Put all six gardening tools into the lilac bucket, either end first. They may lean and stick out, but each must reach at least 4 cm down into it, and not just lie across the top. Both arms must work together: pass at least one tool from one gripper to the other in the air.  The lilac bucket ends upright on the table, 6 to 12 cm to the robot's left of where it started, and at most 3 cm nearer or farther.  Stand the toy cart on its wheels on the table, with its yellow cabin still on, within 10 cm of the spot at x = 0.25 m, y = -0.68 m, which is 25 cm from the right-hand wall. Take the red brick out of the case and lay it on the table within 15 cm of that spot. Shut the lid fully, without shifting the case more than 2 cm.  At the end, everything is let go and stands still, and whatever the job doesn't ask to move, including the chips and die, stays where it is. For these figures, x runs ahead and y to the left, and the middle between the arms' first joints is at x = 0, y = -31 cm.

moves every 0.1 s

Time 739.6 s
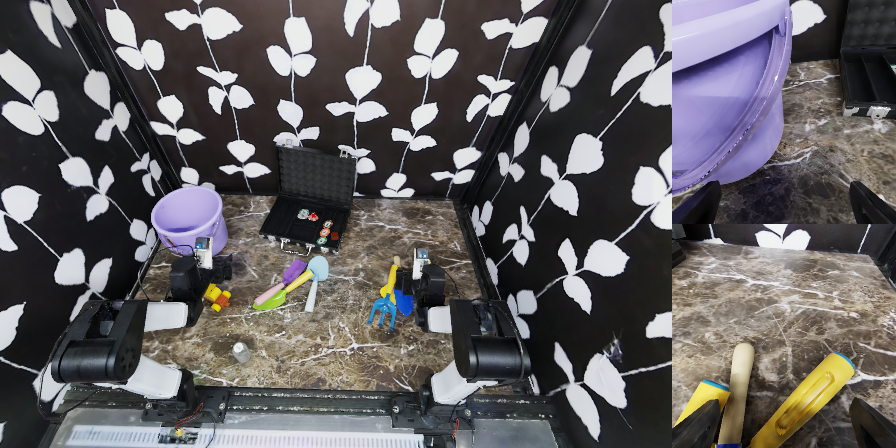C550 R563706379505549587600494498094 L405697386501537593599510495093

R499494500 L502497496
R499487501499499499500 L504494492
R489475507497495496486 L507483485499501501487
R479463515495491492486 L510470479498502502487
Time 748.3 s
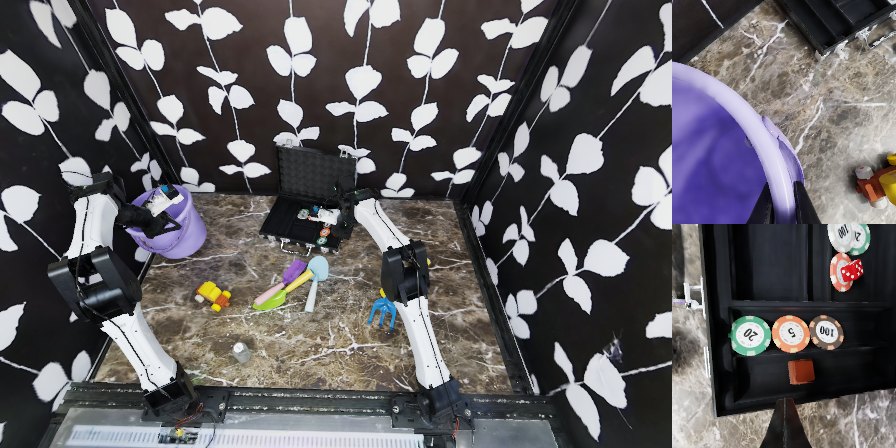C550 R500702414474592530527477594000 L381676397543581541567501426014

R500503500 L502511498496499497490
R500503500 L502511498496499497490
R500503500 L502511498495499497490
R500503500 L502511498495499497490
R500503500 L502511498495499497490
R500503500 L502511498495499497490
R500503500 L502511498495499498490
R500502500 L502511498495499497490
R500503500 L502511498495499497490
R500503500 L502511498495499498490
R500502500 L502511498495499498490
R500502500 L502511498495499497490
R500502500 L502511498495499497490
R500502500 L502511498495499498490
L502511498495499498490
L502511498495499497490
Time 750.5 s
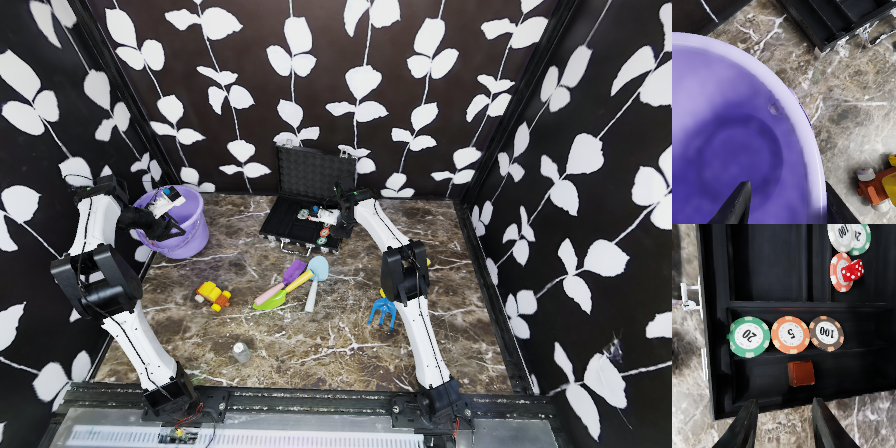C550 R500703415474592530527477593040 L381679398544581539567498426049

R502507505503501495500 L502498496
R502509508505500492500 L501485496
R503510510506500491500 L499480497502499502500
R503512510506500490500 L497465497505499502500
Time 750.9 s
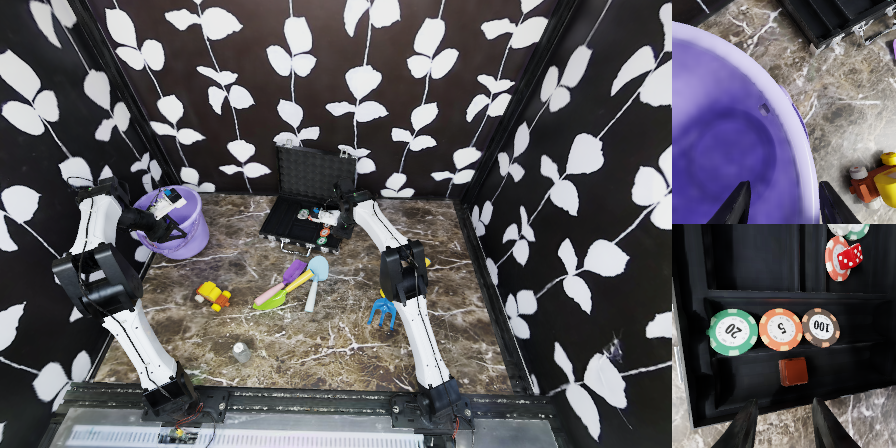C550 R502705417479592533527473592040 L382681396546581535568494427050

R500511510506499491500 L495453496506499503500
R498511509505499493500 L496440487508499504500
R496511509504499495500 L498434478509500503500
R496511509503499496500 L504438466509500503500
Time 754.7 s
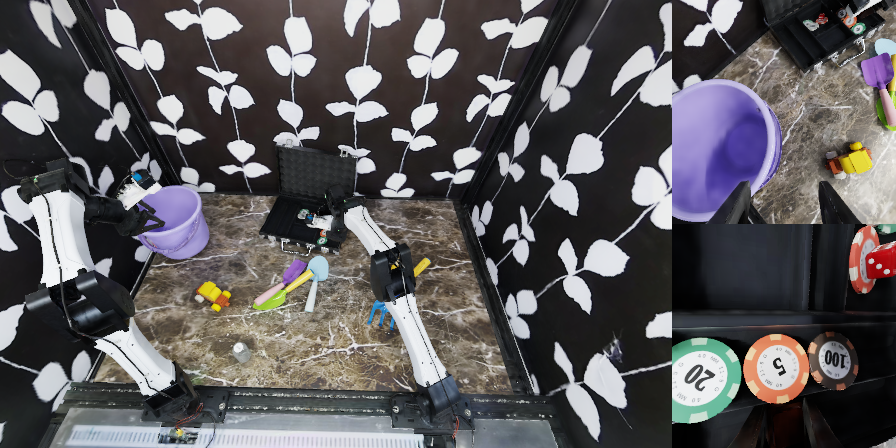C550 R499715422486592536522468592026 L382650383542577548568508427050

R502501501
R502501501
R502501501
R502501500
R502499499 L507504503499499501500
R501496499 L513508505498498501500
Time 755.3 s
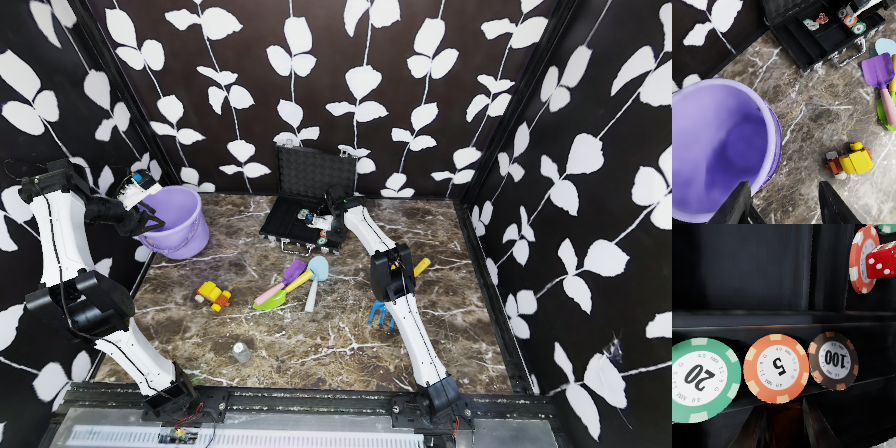C550 R499715422486592536522468592026 L383652384543577547568507427050

R500487496502501500490 L532518511496495503500
R499479494 L547523517496492506500
R503469489503502501490 L558527523497488508500
R505458483504503501490 L557528529499484509500
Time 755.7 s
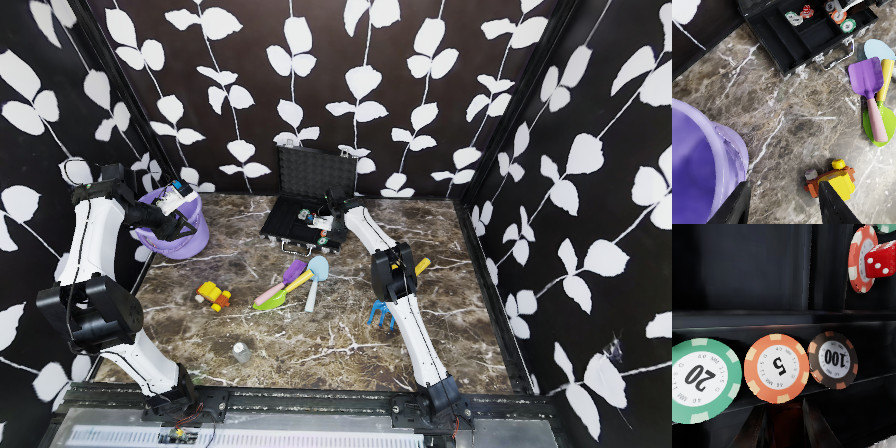C550 R500715420487592536523467592026 L403662385541582541568502427050

R521453473504507502490 L553530535502480508500
R534449470505510503490 L550531538504477507500
R551451470507514503490 L550530540507475505500
R562454476509518504490 L551527542511474504500
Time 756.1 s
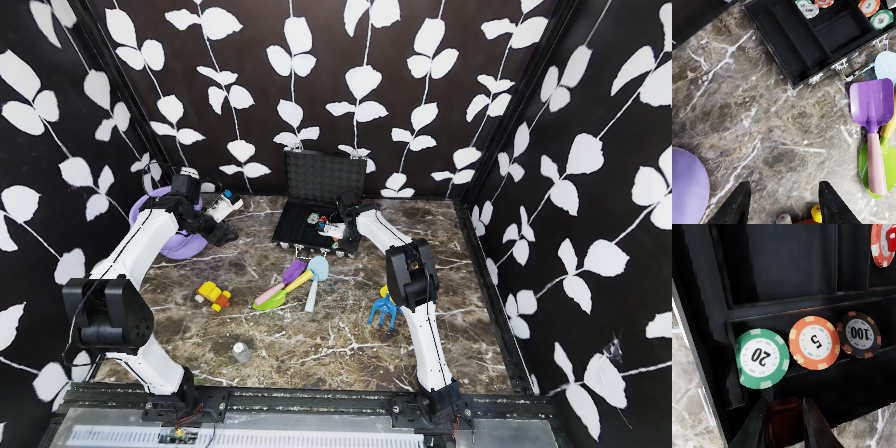C550 R513710407492594532531471591026 L425676391532585542576503435050

R567459478510519503490 L553525544514473501500
R567461478510519503490 L554527546515472498500
R562465475509517503490 L555531547516472494500
R558469474509515504490 L556534547516472491500
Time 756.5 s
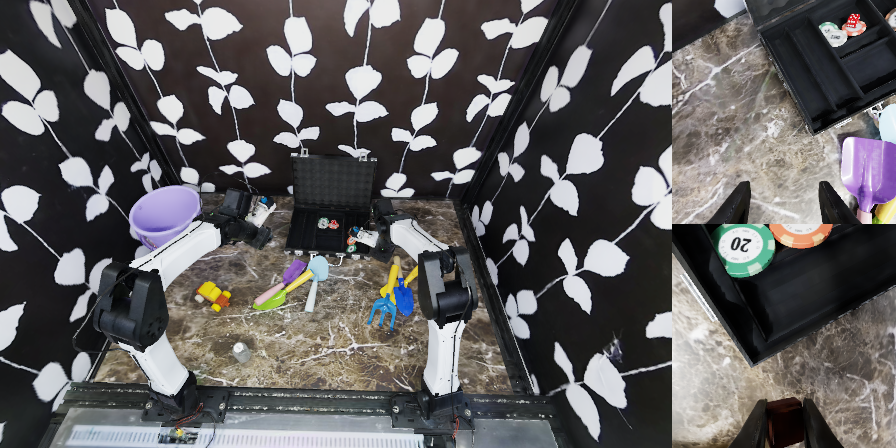C550 R542708393504595530550472582026 L447688398525581553586506449050

R553464478511513505490 L555531545517474488500
R551460481514512506490 L554525544518475486500
R551461481514511505490 L540514538517478488500
R552467479513510504490 L527506532515482490500
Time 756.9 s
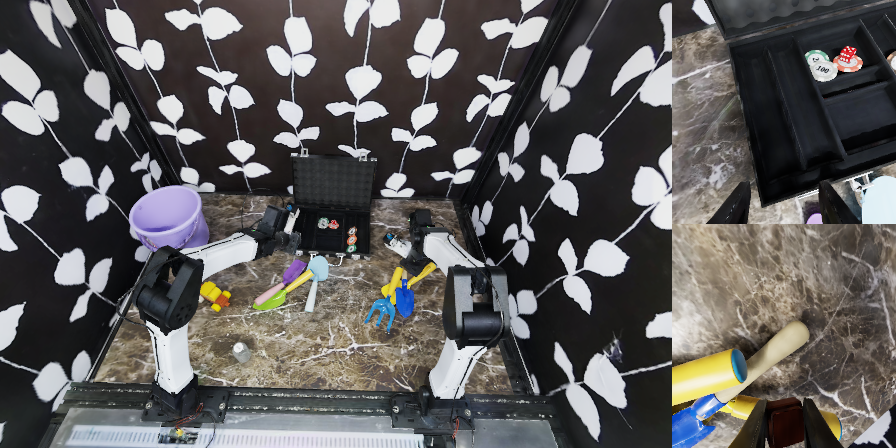C550 R565705380511595529565472570026 L465701405524574563593501463050

R550472478512507504490 L512496525512486493500
R549477477512506504490 L502490521511489496500
R545482478512503503490 L499490516508492498500
R540485482513502503490 L499493512507494500500
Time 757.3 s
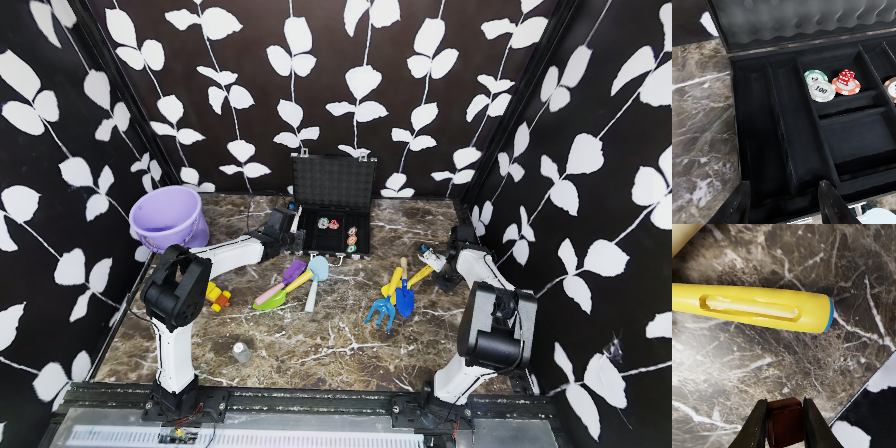C550 R587706365514596525576473559026 L468700408524569568595498469050

R530489490513499502490 L499495510505494500500
R523492497514497501490 L498496509505495501500
R511497507514495500490 L498498508504496501500
R504500513515494500490 L499498506503497501500
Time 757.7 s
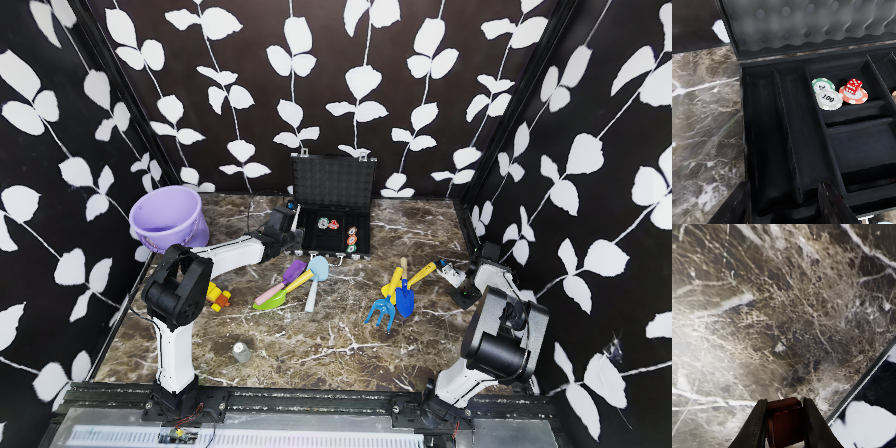C550 R597710356514596523580475554026 L467700410521567571596499473050

R498501521515493499490 L500498504
R495503524515493499490 L501497502
R494500525514493499490 L502497501
R494496525513494500490 L502498500
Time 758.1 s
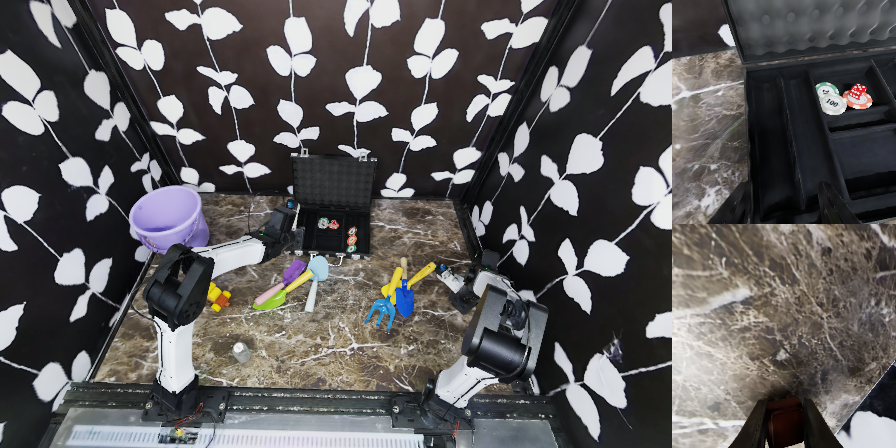C550 R598716356515595526579473555026 L466699411519566573597500475050

R493494522512495501490
R491494518510495501490
R490494516509495502490
R490494514508495502490
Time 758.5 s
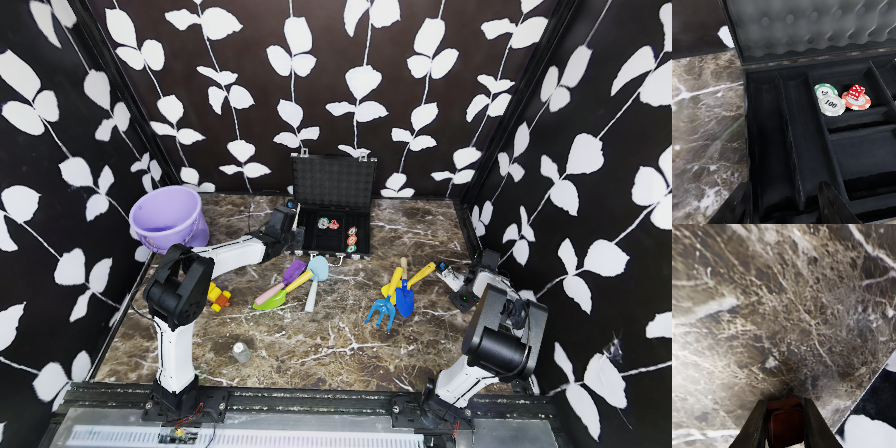C550 R599716358516594530579470554026 L467699411519565573597500475050

R489494514508495502490
R489494514508495502490
R489494513507495502490
R489494513507495502490
R489494513507495502490
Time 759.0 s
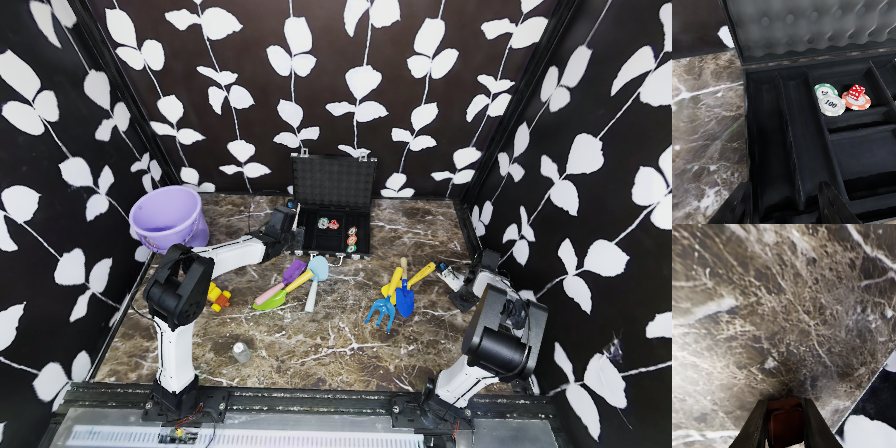C550 R599715358516594530578469554026 L467699411519565573597500475050

R489494513507495502520
R490494512507495502520
R491494511506496502518
R489496506504496503500
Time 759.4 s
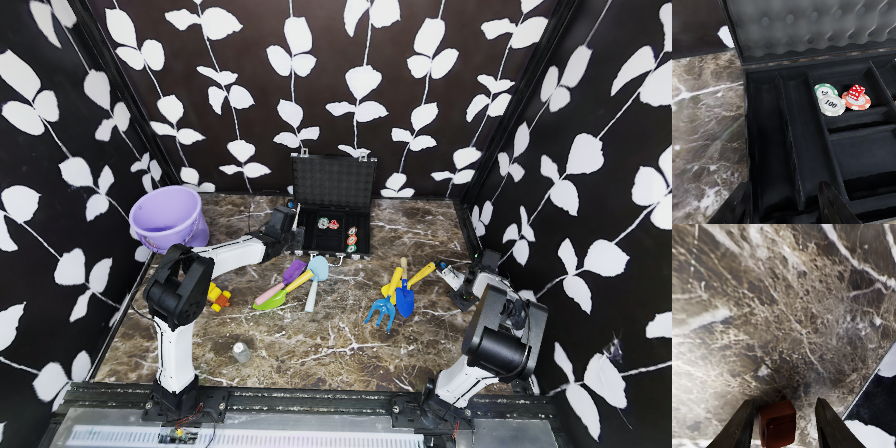C550 R599715360516593534578467554045 L467699411519565573597500475050

R491496505503497502500
R492496504502497501500
R493496503502498501500
R493496503502498501500
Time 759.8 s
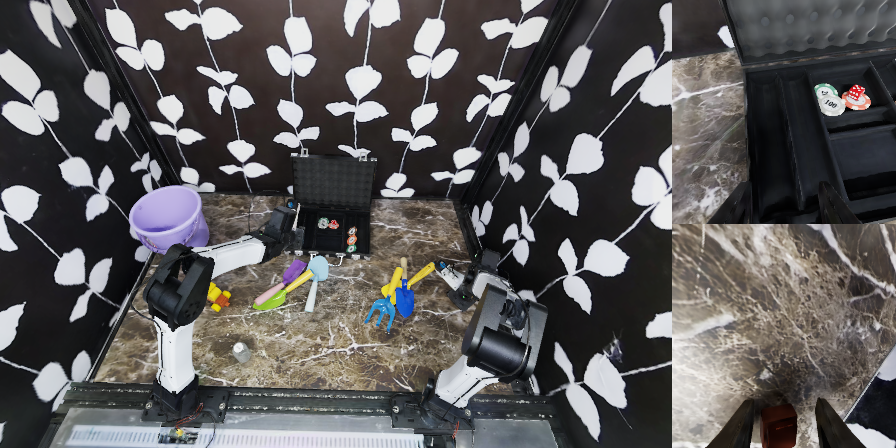C550 R598715360515593535577467554045 L467699411519565573597500475050

R493491501
R493486498
R494470493
R497455490
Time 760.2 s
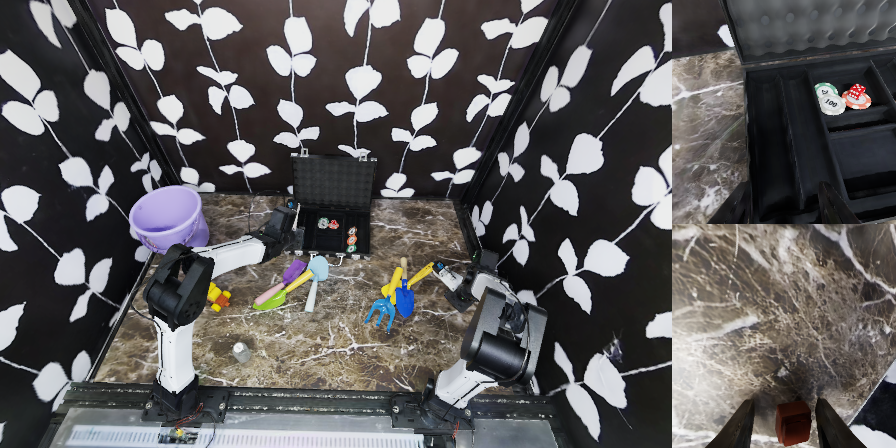C550 R595713358511593534577470556045 L467699411519566573597500475050

R499438493503500498500
R501429497503500498500
R493432510504495502500
R483441517503490505500
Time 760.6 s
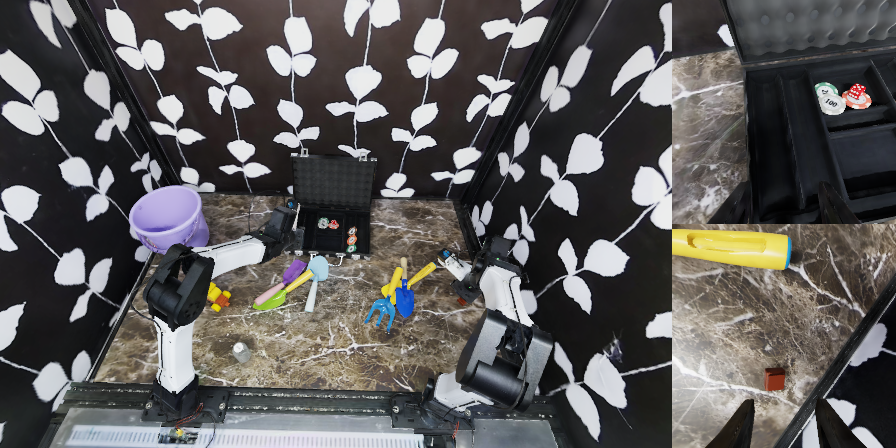C550 R594697359511592537576468556045 L467699411519566573597500475050

R465461531503480511512
R451477543503472516512
R443492552503467520514
R440495557505465521508
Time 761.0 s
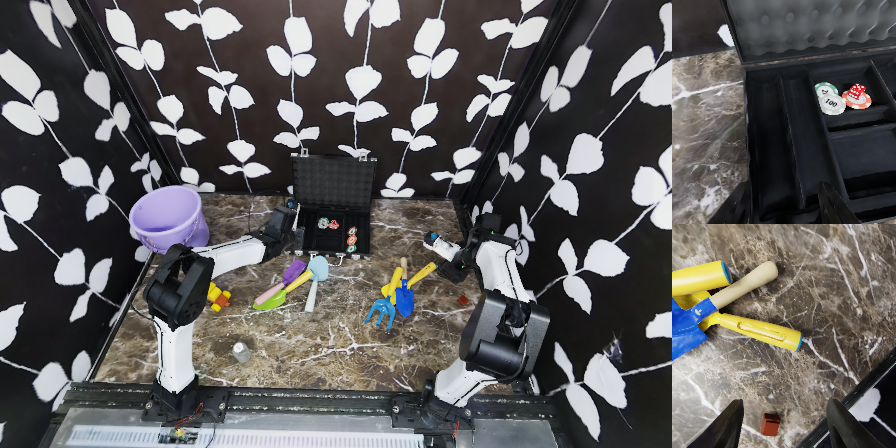C550 R579690374484591538562480576062 L467699411519566573597500475050

R439492560509465522512
R438489561511464522508
R438489560511464523512
R439491558510465523508
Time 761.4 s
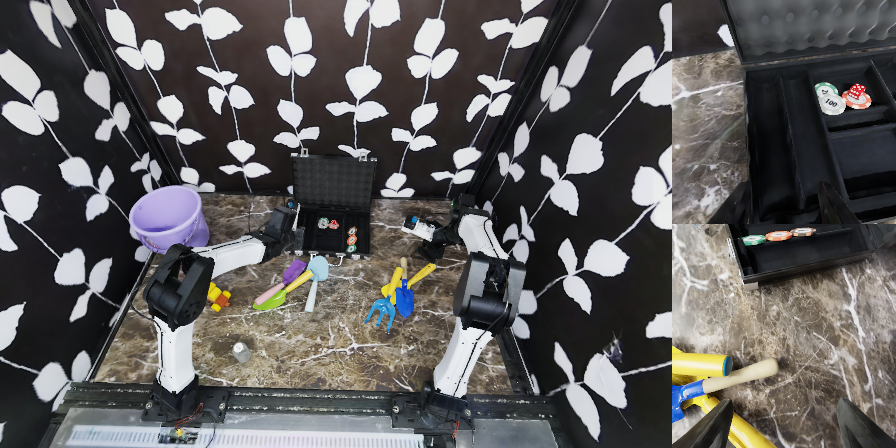C550 R561693395452582532535485592077 L467699411519566573597500475050

R441499549506469521509
R444506539502473519505
R453516524496481514500
R461522513492488510500
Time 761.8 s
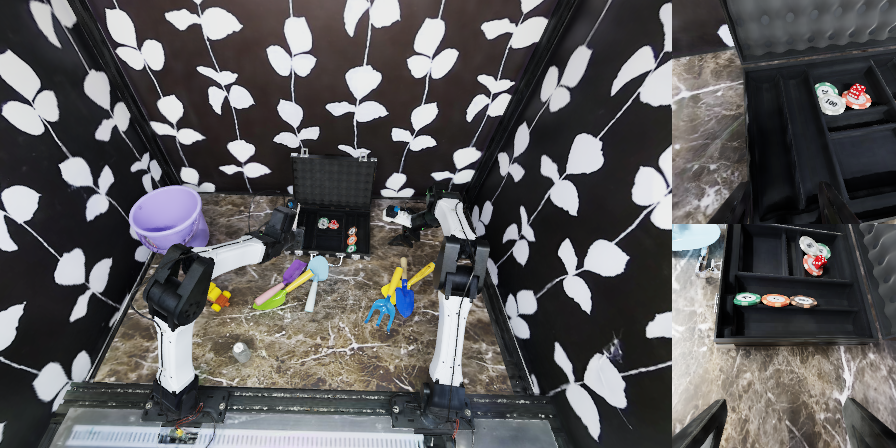C550 R544700410432571518512486598084 L467699411519566573597500475050

R475518502491494506500
R485511500493498503500
R494500500496500502500
R499494501
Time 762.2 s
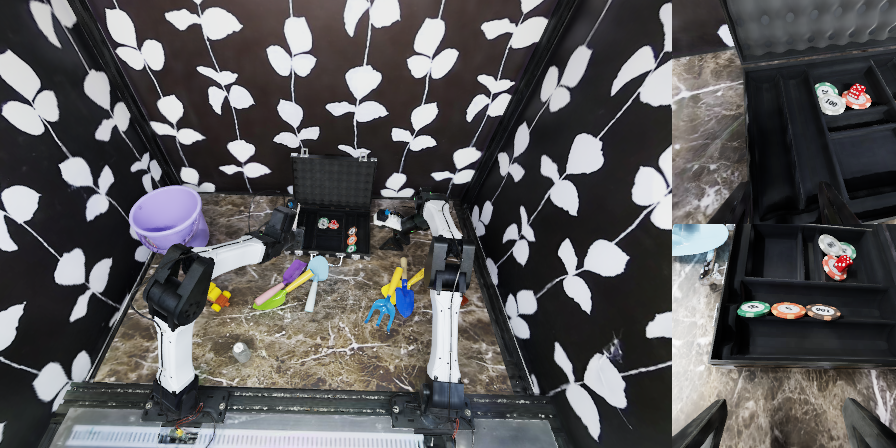C550 R538706410430570509507494600084 L467699411519566573597500475050

R501492502
R502494502
R502494502
R502494502
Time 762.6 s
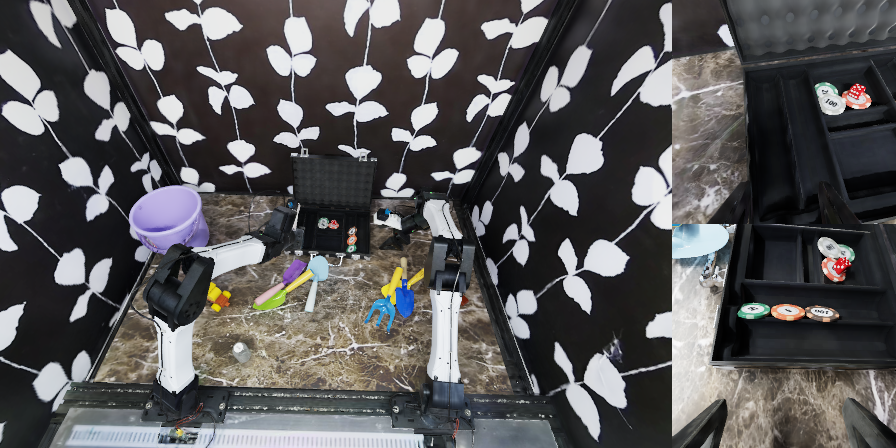C550 R538705410429570509507494600084 L467699411519566573597500475050

R501495502
R500497501
hold
hold
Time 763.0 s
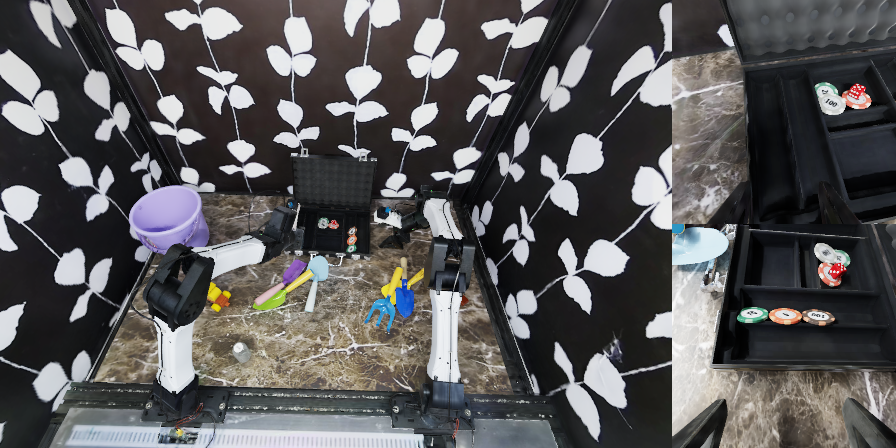C550 R538704411429569510508494600084 L467699411519566573597500475050

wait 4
R500502501
R499505501499500499500
R498512501497500499500
R496519501496500498500
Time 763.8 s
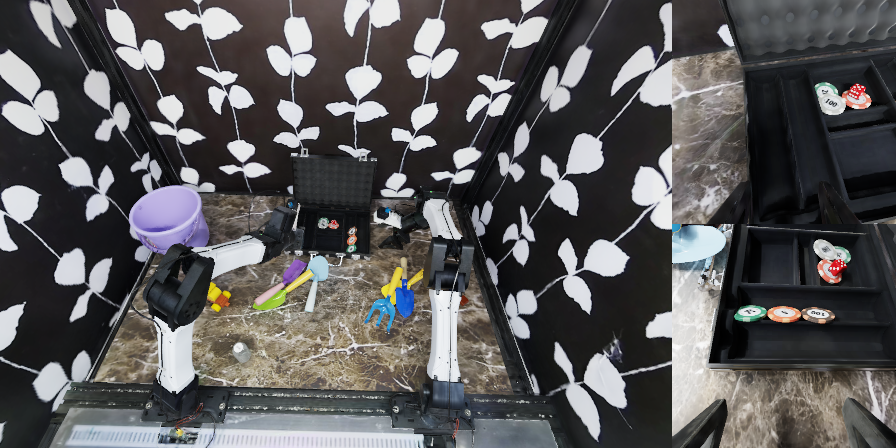C550 R538705411429569509508495600084 L467699411519566573597500475050

R494523501495501498500
R492524501495500498500
R489519504498500498500
R488515506
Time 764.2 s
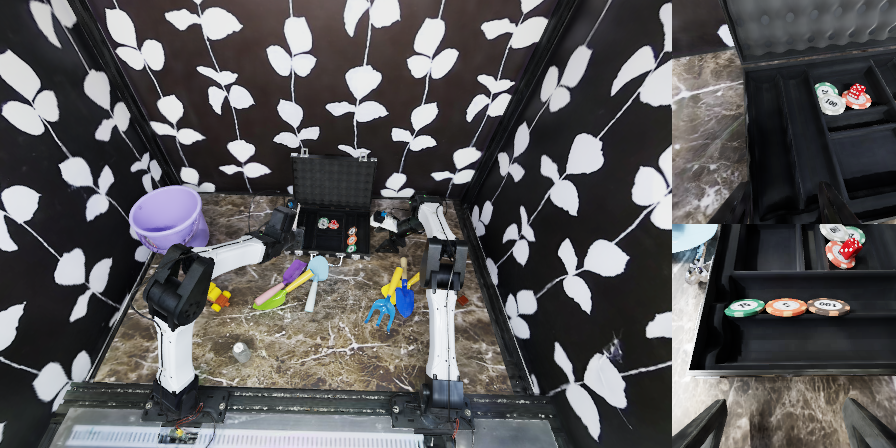C550 R536712411428569506509501600084 L467699411519566573597500475050

R486509507502501497500
R485507507502502497500
R484507506502503498500
R484503506502504497500
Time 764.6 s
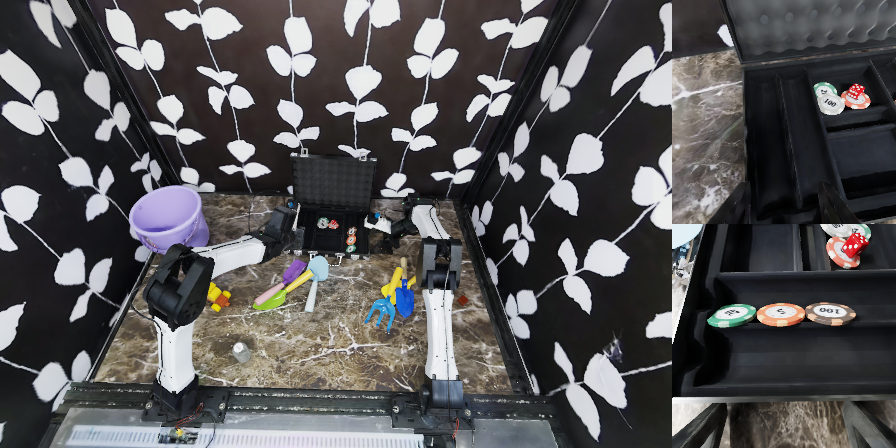C550 R531716413429570506511502599084 L467699411519566573597500475050

R482497507503504498500
R477493507503504497500
R474493506503503498500
R473492505502503498500
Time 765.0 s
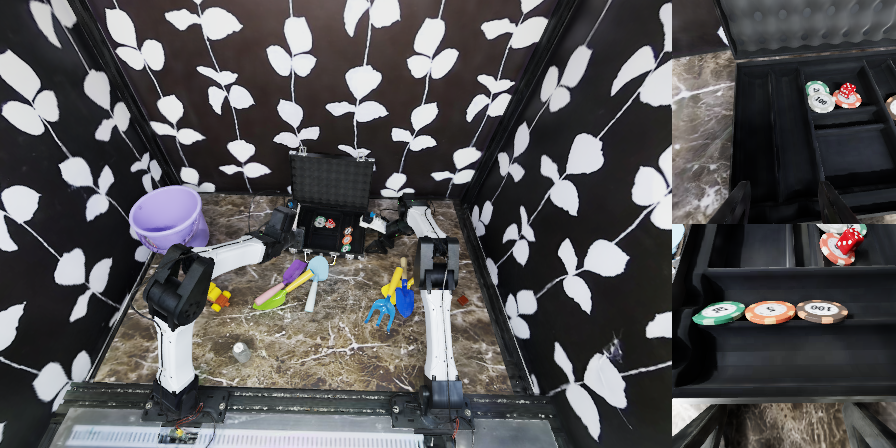C550 R528716414429570509515502599084 L467699411519566573597500475050

R474492504502504498500
R475492504502504498500
R474493503502504498500
R474493504503503498500
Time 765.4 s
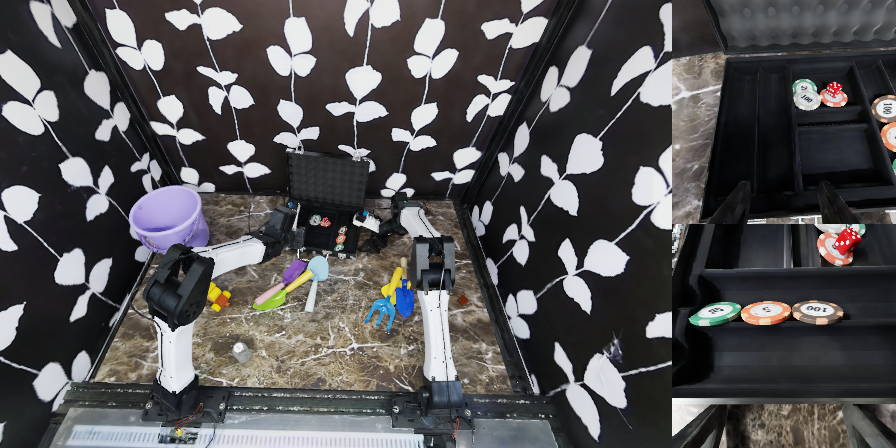C550 R521716415430570512519503598084 L467699411519566573597500475050

R473493504503503498500
R473493504503503498500
R473493503503503498500
R473494502502503498500
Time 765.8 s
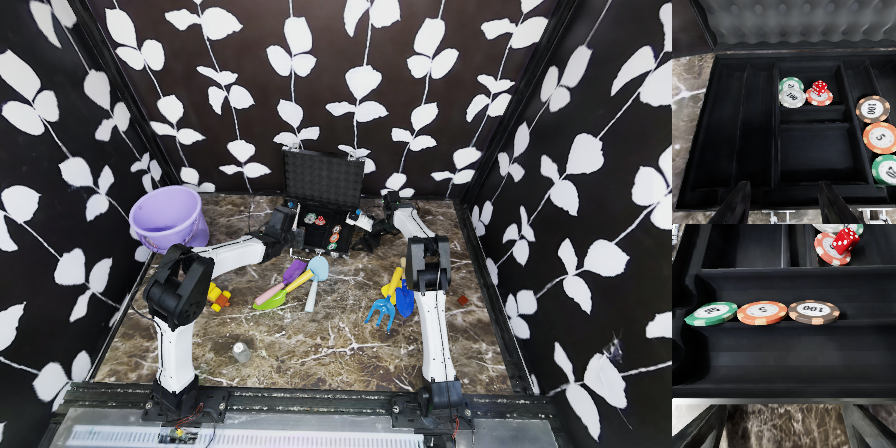C550 R517716416431571514522503597084 L467699411519566573597500475050

R474494501502503498500
R476494500502502499500
R480494498
R483495496
